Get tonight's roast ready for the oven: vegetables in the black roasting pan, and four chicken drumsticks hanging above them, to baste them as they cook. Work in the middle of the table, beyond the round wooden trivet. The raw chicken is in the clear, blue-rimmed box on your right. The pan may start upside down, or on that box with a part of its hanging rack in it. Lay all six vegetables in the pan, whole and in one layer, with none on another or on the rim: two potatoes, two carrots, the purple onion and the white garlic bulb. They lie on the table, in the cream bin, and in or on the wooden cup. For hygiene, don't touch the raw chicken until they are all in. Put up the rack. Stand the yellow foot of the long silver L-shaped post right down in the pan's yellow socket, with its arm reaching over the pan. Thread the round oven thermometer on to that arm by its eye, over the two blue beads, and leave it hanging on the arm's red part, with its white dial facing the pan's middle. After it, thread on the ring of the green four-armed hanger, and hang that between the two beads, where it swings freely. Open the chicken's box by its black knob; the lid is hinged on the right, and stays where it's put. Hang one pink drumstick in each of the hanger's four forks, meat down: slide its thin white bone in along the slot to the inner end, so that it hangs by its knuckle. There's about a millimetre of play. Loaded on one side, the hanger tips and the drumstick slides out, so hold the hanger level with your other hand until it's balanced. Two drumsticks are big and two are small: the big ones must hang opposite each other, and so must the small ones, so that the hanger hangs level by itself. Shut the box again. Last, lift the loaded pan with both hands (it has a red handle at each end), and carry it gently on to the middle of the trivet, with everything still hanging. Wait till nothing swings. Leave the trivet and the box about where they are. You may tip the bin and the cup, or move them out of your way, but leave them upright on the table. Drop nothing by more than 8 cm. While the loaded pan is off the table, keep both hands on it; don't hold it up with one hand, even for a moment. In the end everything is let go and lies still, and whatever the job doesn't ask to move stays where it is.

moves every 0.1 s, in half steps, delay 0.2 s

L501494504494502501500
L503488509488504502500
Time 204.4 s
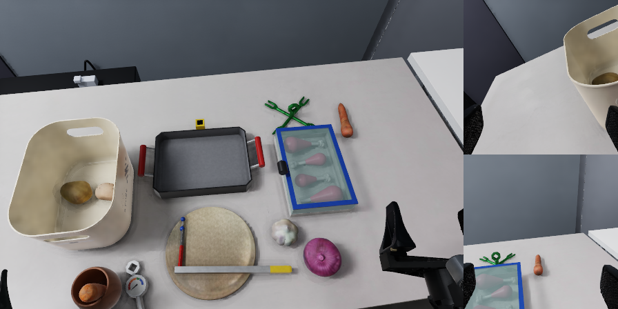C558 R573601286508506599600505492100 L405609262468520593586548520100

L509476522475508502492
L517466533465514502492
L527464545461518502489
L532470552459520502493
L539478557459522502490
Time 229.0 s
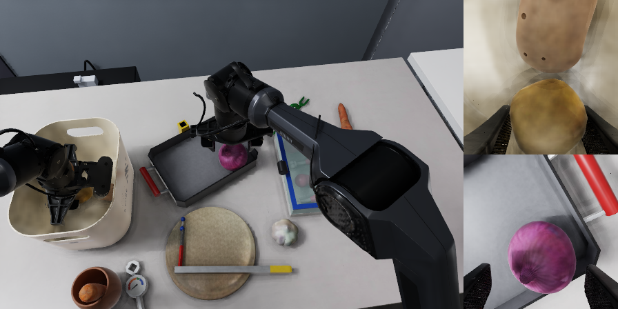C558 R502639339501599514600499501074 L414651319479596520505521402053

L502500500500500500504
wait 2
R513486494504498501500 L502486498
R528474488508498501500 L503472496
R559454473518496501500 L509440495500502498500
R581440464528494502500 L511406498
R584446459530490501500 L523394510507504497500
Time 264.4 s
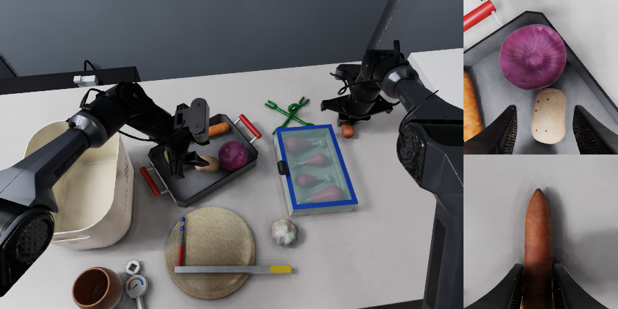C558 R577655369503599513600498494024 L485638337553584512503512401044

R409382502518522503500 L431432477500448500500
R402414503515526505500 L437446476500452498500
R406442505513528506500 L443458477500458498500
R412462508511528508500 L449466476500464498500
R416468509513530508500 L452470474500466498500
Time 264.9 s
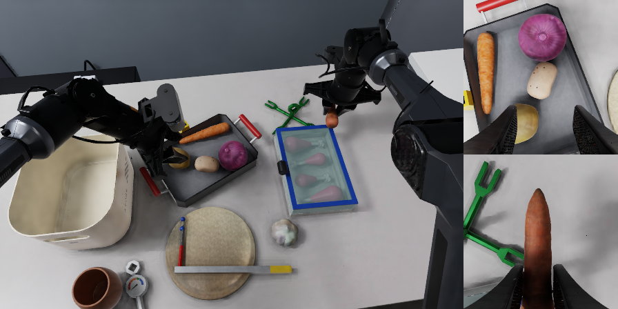C558 R558640365503599515598500479024 L472623329547584527534510407044

R417470513513530508500 L452472472501466496500
R413472512515530508500 L452474472501466496500
R437472516513520506500 L464484482502474498500
R437478512513520506500 L465486480503474496500
R431478511513522508500 L461488476503472496500
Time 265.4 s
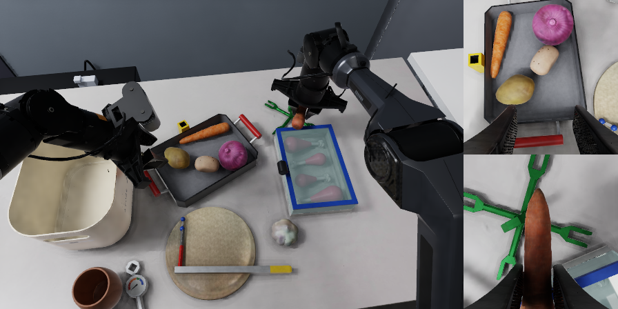C558 R541640363502599517592505460024 L463615322542583536553509416044

R419480509513528510500 L456484469503470494500
R435480512513520508500 L467488480503476496500
R432480507513520510500 L465490478505476497500
R429480503513520510500 L462492474503474494500
R418480503514526512500 L457492465503470494500
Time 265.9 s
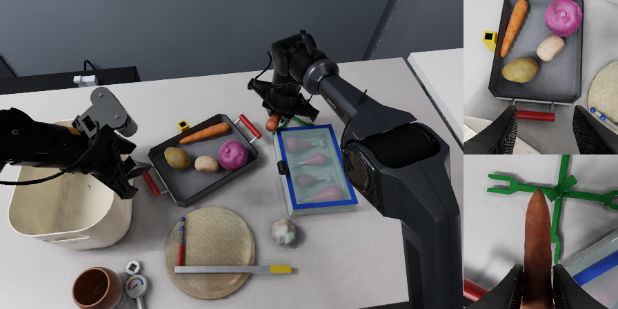C558 R528640361502598518585508448024 L457611315538582543566508425044

R436478508515518510500 L467494477503476496500
R432478505515518510500 L469496479505476497500
R425478500514520512500 L467498477505474495500
R417480497514526514500 L464500472505470493500
R435478504512520512500 L473500481503476494500
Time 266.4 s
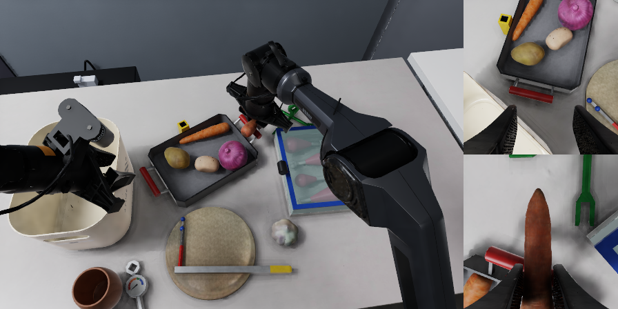C558 R515641357501598521575513436024 L451609307534580549578506437044

R431478499512518512500 L477504490503476496500
R424478492512518514500 L481506493502474498500
R419480487512524516500 L479506493500470498500
R438478496512518514500 L488506496500478498500
R438492496510516512500 L493508505498472500500
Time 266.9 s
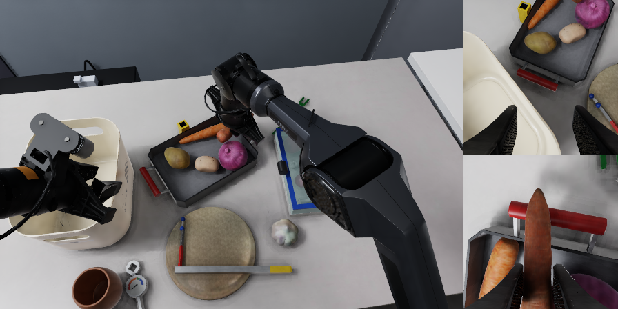C558 R501643352499597523563519425024 L446609302526579555588504453044

R436504494510516512500 L498510512498468502500
R451500500511514510500 L500508512498472502500
R465512506509508509500 L501508520497474504500
R478518513507504505500 L506510523496474501500
R487526516506502503500 L507514521493474503500
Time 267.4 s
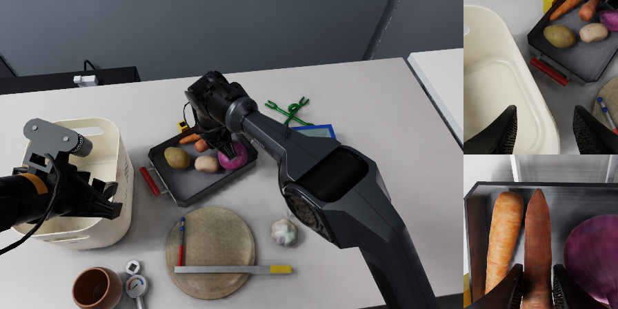C558 R491646348497597525555522419024 L445609302516581557595503469044

R492520515 L506516515493480503500
R490512513 L505516517491478505494
R492508513504500503500 L507516519491476505494
R494508513 L507518519491474505500
R498504512 L504516513493482503500
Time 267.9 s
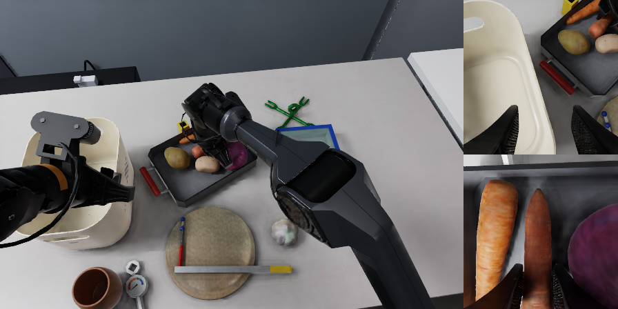C558 R489653348497597526553523419024 L446610305505583556599504486040

R498498512 L504516513493482503500
R500494512 L506516515491480505500
R502494512 L507518519491476505500
R502494512 L506516513493482505500
R500494512502500502514 L504516511493486505500
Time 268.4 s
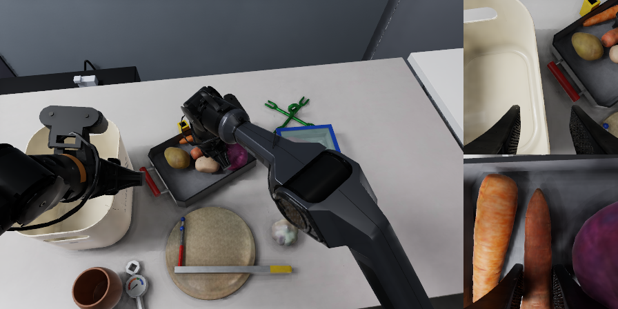C558 R488654348497597526554524419024 L447611307495585552600505502039

R500494510502500502509 L506514511493486505500
R503494509502500500505 L507514509495492503500
R503498505 L505512507
R504498503 L503512505
L503512505
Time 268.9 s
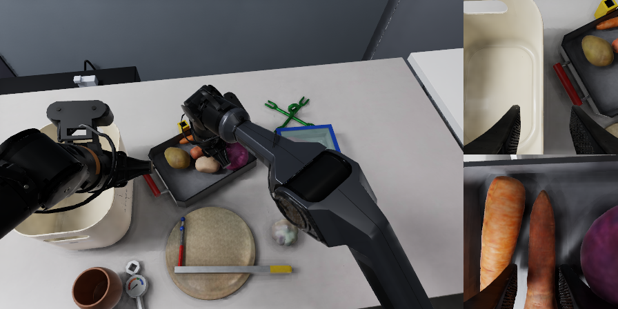C558 R488654350496596527553525419033 L448612309488587548599506513039

L503512505
L503512505
L503510505
L504504503
hold
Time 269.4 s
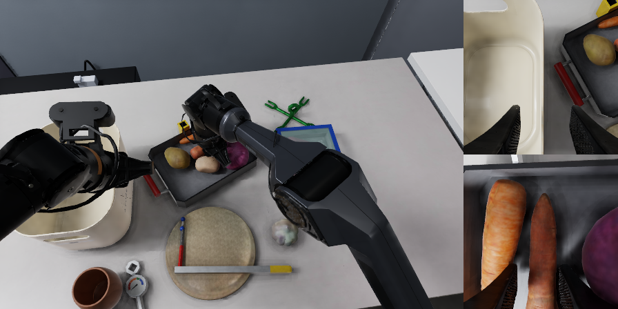C558 R488654350496596527553525419033 L448613309487587547599508513039

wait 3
R500488498 L499510508500500500494
R500478498 L498518514500498500494
R500460498 L495532521500498500491
R498448498 L490536525502498498494
R496442501 L488538524
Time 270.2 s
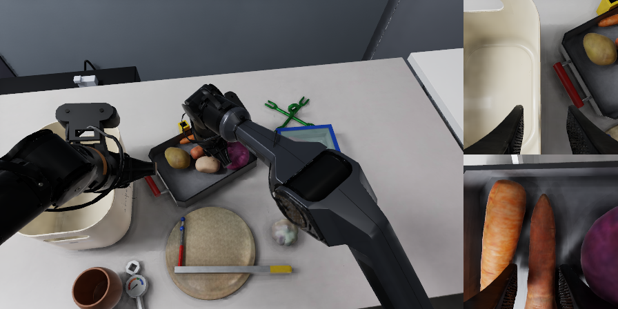C558 R489653349497597526554523419033 L449615310487587547599508512031

R491448505505500505500 L487532516
R489456506505500507500 L488528512
R487464506505500507500 L488524510
R487466506505500507500 L489524508
R487466506505500507500 L489522506
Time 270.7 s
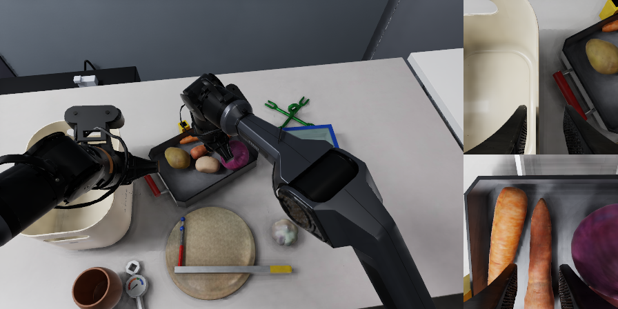C558 R490647349499597525554522419033 L448621315488587548599507512028

R487466506505500507500 L491520507
R487472506505500507500 L491520507
R487476506505500507500 L491520505
R485478506505500507500 L491516503
R487478506503500507500 L490512500
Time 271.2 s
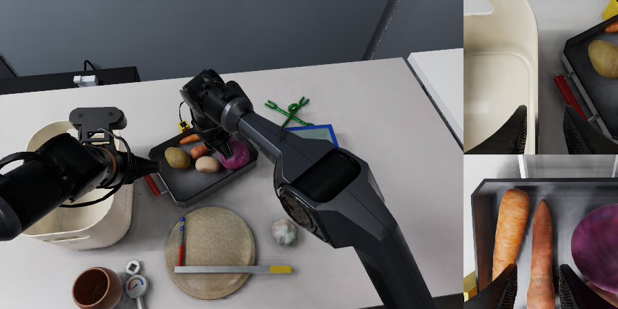C558 R490645349499597525554522419033 L447624316488587548599507512028

R487478506503500507500 L490508498498496502492
R487482504503498507500 L490506496498496502492
R492490501 L490506496498498502485
R494496501 L490504496498498502487
L492504497498498502490
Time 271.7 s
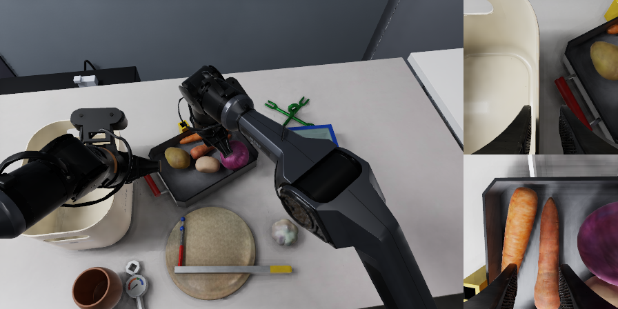C558 R489643349497596527554524419033 L447625317487587548599507513015

R498504500 L495504495498500500494
L497504495
L499504496
L501504494
R502504500 L499504496
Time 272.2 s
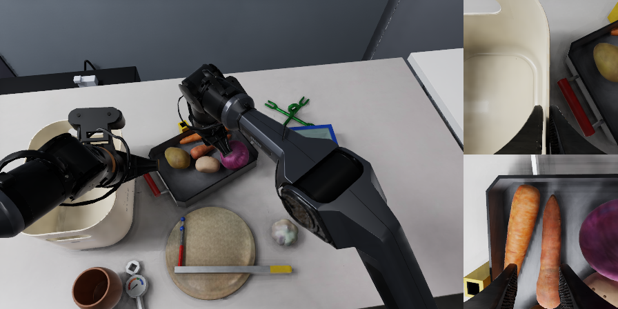C558 R489642349496596527553525419033 L446625317487587548599507514004

R502504500 L499504496
R502504498 L499504496
L499504496
L498502498
L498502498
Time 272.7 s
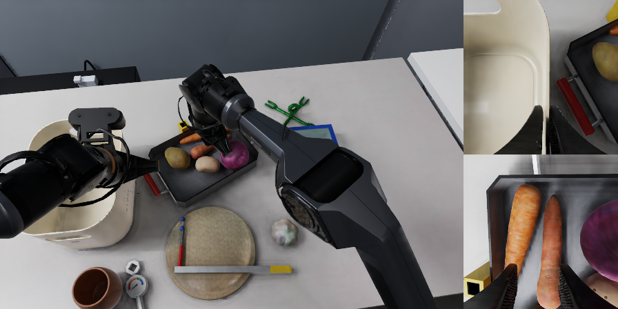C558 R489643349496596527554525419033 L446625317488587549599507513004

hold
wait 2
R505486493500494498500 L492502501
R511474483501488496500 L486502502
R521454469501478494500 L471502505
R529440460503470492500 L460502510
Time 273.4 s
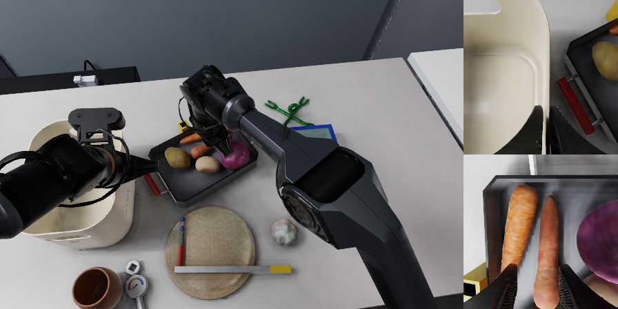C558 R490642348496596526555524420033 L446625317488587548599507512004

R527442460503470492500 L458500509
R532450452503466492500 L454500511
R539460446501464492500 L450500510
R534470451501468492500 L456500509500498502497
R535482447501466492509 L454500511
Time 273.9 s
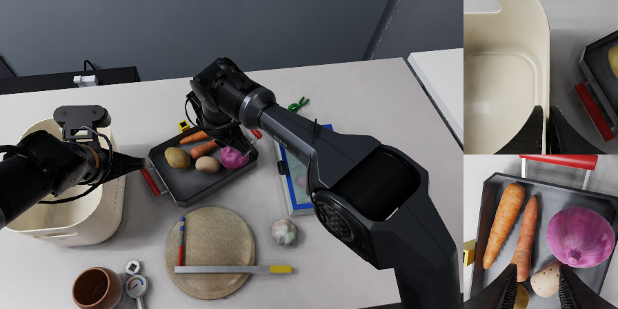C558 R496632340496596526571521433033 L439625318488587548599507512004

R540492440499464492509 L452500510
R533498449499468494506 L458500509
R533504447499468494511 L468500509
R537510443497464491510 L474500508
R532510450497470493506 L481500507
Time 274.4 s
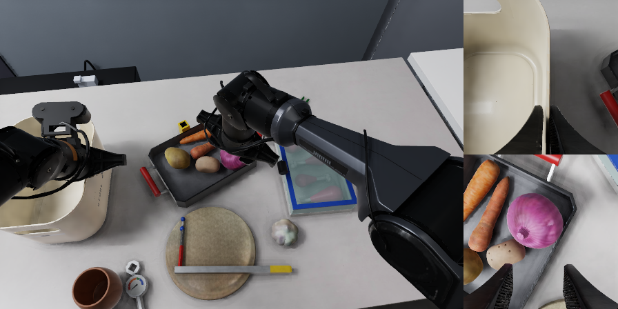C558 R505629327495597524586516452044 L431625320488587548599507513004

R535512447497468491511 L485500506
R538514441497466491511 L491500505
R533512449499468494506 L493500503
R533514447497466493511 L493500503500498502525
R536514441497464491510 L493500505500498502525
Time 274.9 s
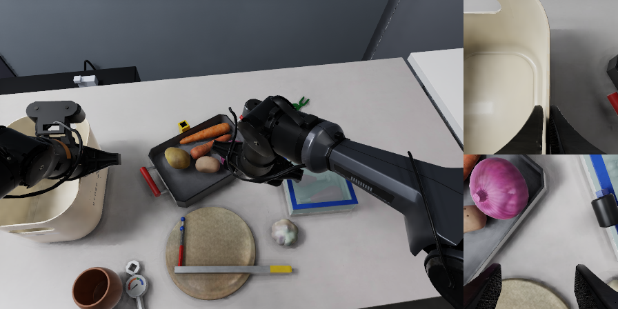C558 R514631315496598520596509473058 L429625320488587548599507513004

R531512448497470491506 L495498505500498500518
R533512445497468491511 L501492508
R534514441497464493511 L505488509
R531512446499468494506 L507490509
R526512452499470494510 L505490509
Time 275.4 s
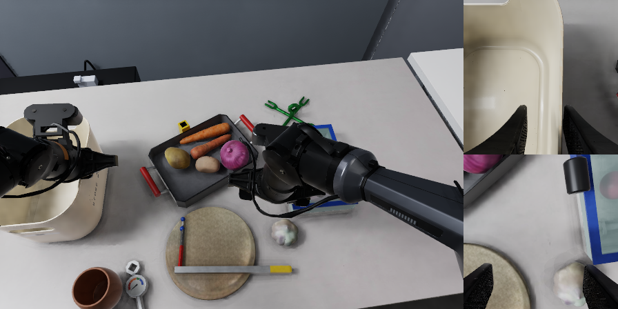C558 R522634304497598517600503495076 L427626320486588545599508514028

R521510459499474494510 L505492507
R518508462499476496506 L505494505
R515508468499480496500 L504496503
R512506474499484496500 L504498503
R507504481498488498500
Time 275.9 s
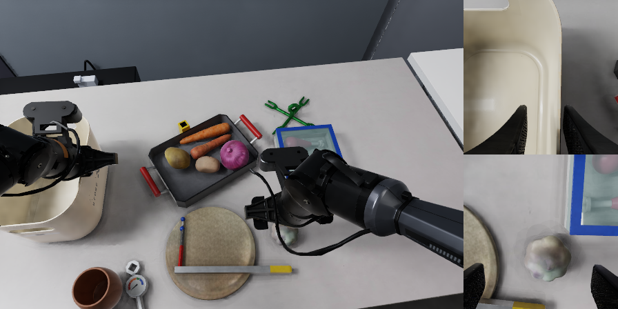C558 R528635296498599515599500512085 L427625320487588546599508514028

R505504485498490498506
R505504485500490498506
R505504483500490498500
R507504483500490498500
R504504486498490498500
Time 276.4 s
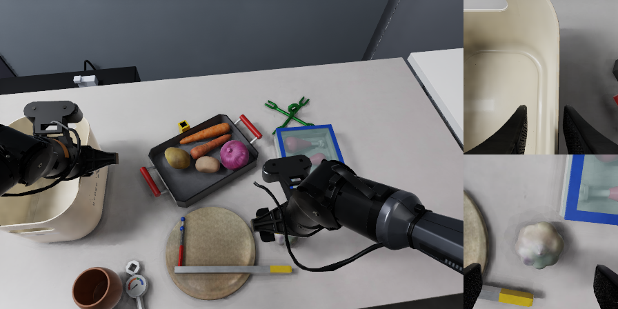C558 R530636292499599515598498518089 L427625320487588546599507514028

R501502492498492500500
R499502496
R499502496
R499502496
hold
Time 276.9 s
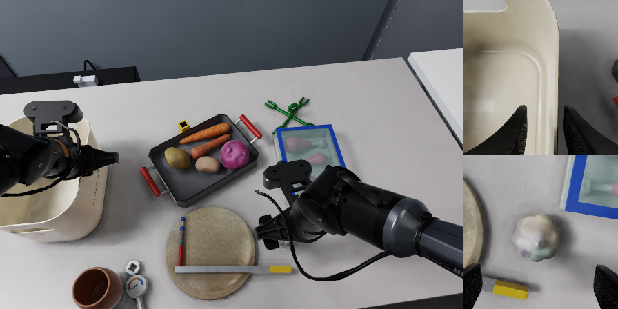C558 R531637291499599514597498523089 L428625321487587547599507514028

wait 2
R497510504500504500496 L502484490
R497522508500506500500 L503470480
R498544514500512498494 L504460474
R497558516498516498488 L502458472
R499560516498516498489 L502466474
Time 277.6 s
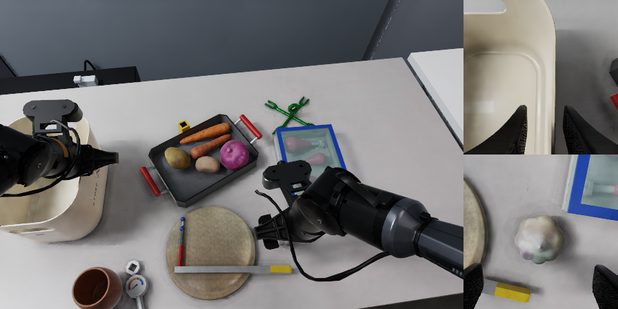C558 R530638291498599515598499522086 L428623320487587548599508513028

R502542512500510498494 L501478480
R502536511500506498495 L500488486
R505534509501504496495 L500494490
R505534507 L500494490
R505532505 L500494490
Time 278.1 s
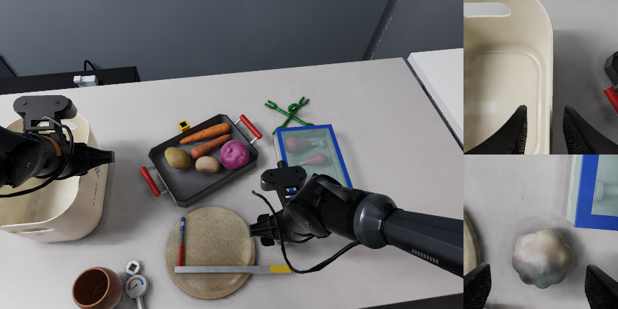C558 R529647294499599515599499514073 L429618318487587548599508513028

R505528505498502498500 L499496492
R506524503 L499498496
R506522503
R506524503
R506524503
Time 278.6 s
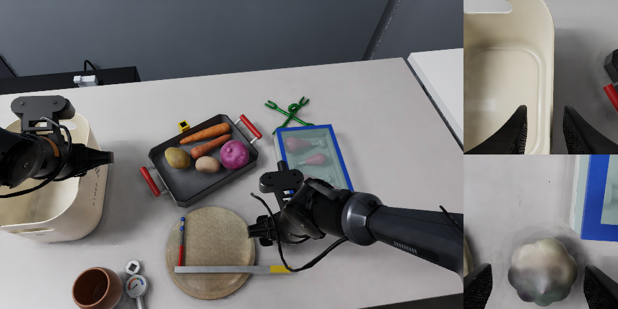C558 R529651295499599515599499513073 L429618316487587547599508514028

R508518501
R508512501
R508510501499502496494
R510510502497502495494
R508508501497502495488
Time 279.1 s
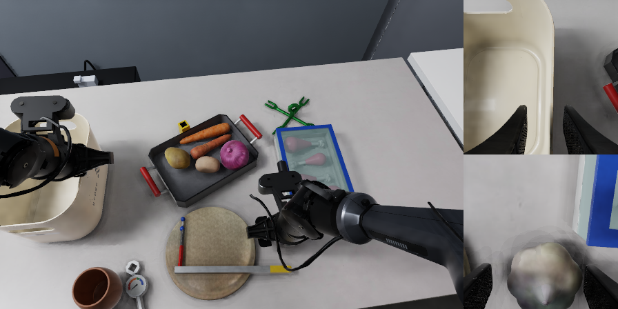C558 R529653295499599515599499513071 L429618316487587547599508514028

R506506501498502498488
R504502501500502498488
R502500500500500498488
R502500500500500500488
R500500500500500500494
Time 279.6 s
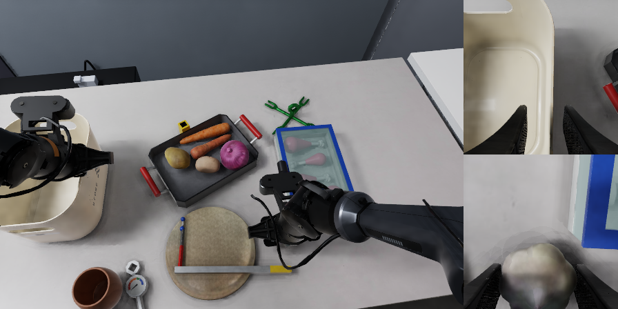C558 R530654295500599515599498512057 L429618316487587547599508514028

R500500500498500500494
R500500500498500500494
R500500500500500500504
hold
hold
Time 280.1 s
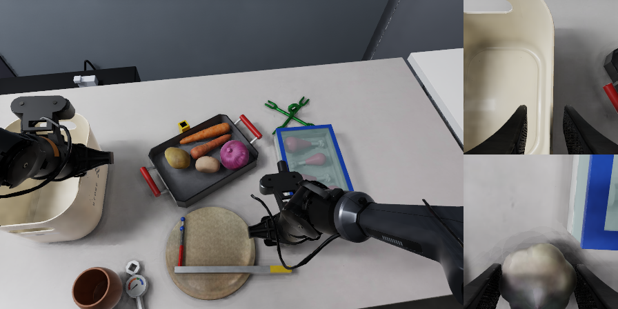C558 R530654295500599515599498512057 L429618316487587547599508514028

R500486498 L505496483496498499500
R500472498 L507492467492498497500
R498450498 L516488440487496494500
R494430501 L521488420483496493500
R492422501 L524492411479496493500
R473434518503506505500 L523498406477496492505
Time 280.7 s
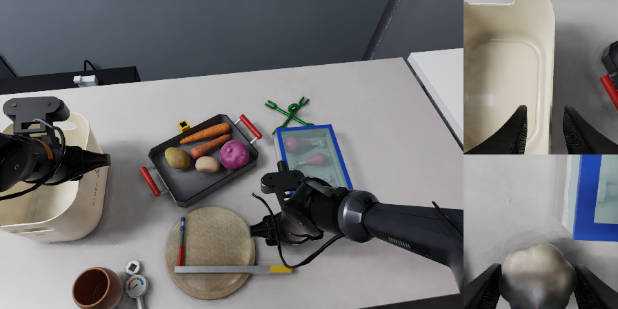C558 R530649295502599514599497512057 L430614310488589543599506515028

R454446535503514505500 L523504405475496492505
R442456545505516505500 L521508408475496492500
R434470546505520507500 L520518414475496492514
R430480545503522507500 L519524420477496494514
R428482547503524505500 L519530422477496494507
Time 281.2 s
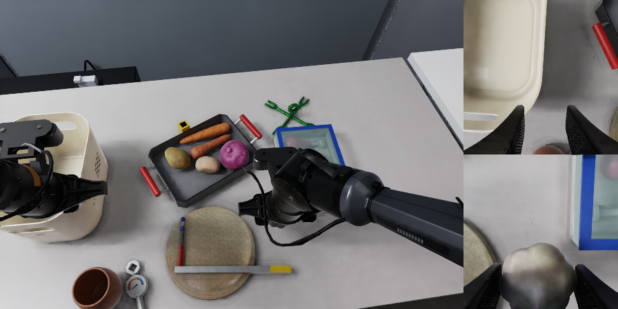C558 R523639302500599516600499504057 L434612293492595530599503517038

R446486534504518503500 L513524441480496497500
R444486534503518505500 L513532445480496497522
R437488537505520505500 L515540444478496497522
R426486545505522505500 L516548436476496496512
R444488532506518503500 L513538447482496497500
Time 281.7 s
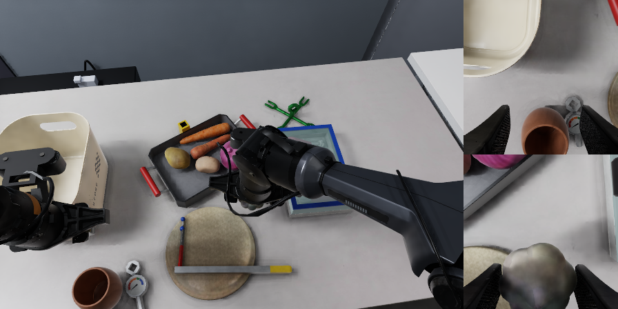C558 R511637309500599516600502490057 L436616282494598520598502518061

R441490529505518505500 L512540449482496497524
R434492530505522505500 L513544445480496497524
R421490538507526507500 L514552439476494496512
R441490527505518505500 L512540451482496497500
R439494525507520505500 L510530463486496500510
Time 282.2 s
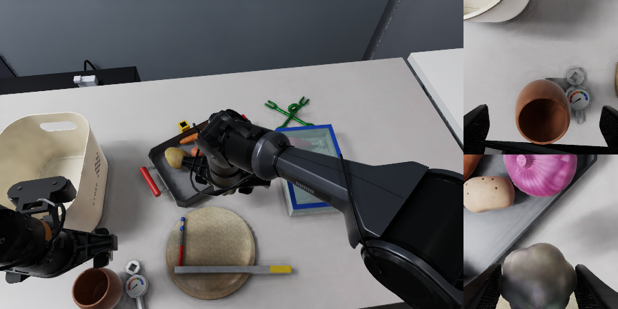C558 R498637316499598518597505475057 L439623273497600508598502520090

R433496524507524505500 L509526469488498500510
R421498528507530507500 L507526469488498498505
R443496517505520505500 L504522476490498498500
R447510514505518505500 L505516485494498501500
R449520512505518505500 L503510492
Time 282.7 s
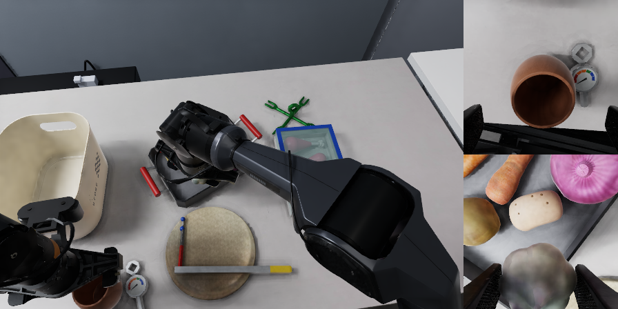C558 R484639322499598521591510459057 L440628266498600499598502522099

R456518511505518505500 L503508494
R471524503504510503500 L501510494
R484524501 L499510496
R489524502502502500500 L499508496
R489520504 L500506498
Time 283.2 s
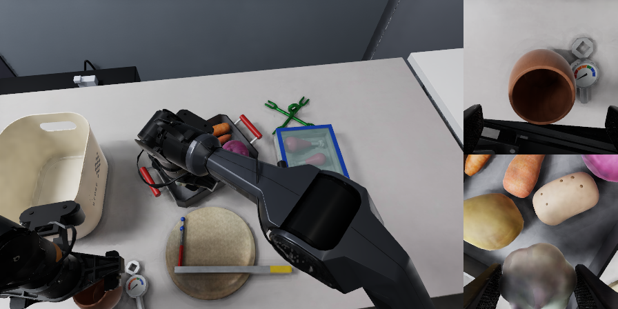C558 R477646323500598521585511449057 L441629265498600498597502523099

R487514504 L500504500
R485504504
R485500504506498503500
R487502504
R488504502
